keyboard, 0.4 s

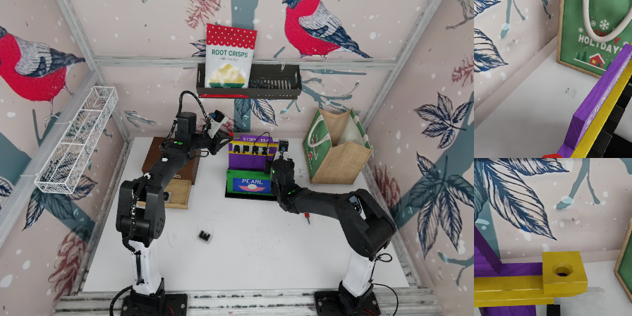R 179 725 615, 12 15 98, 99 -1 -12, 7. L -17 666 641, 81 33 49, 52 -2 -85, 17. Camera 919, 2 78 63, 100 -2 0

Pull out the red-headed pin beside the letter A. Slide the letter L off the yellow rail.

R> d18 s5 x7 L> a1 r16 w2 x17
